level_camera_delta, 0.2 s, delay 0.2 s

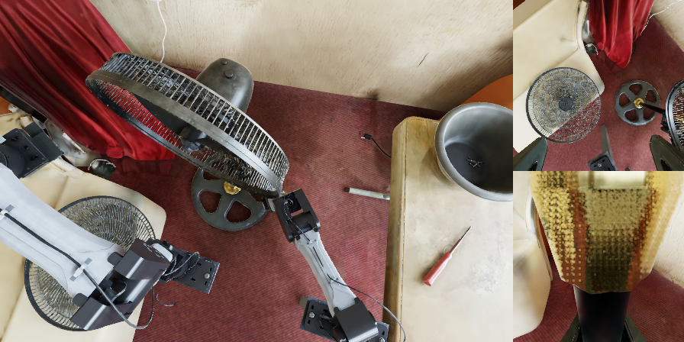R -100 993 399, -84 2 55, 55 1 84, 31. L -428 488 193, -33 87 37, 75 0 66, 92. Camera 799, 0 94 34, 100 0 0

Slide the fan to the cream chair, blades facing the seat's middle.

R466459505506517506469 L500500500
